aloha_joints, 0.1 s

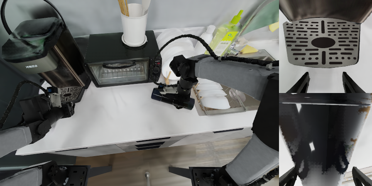R joints 20 112 80 -60 6 -53, 335 -205 42, 0 -10 -99, 96 -29 3, 93. L joints 13 74 18 12 2 2, 301 374 32, 70 13 -70, 18 -98 1, 58. Camera 54 -5 563, 52 1 -85, 1 -100 -1
[0.223, 1.299, 0.317, 0.203, 0.031, 0.029, 0.62, 0.352, 1.959, 1.397, -1.043, 0.102, -0.917, 1.00]

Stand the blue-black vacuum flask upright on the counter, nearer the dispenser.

[0.223, 1.299, 0.317, 0.203, 0.031, 0.029, 0.62, 0.351, 1.962, 1.388, -1.043, 0.104, -0.901, 0.57]
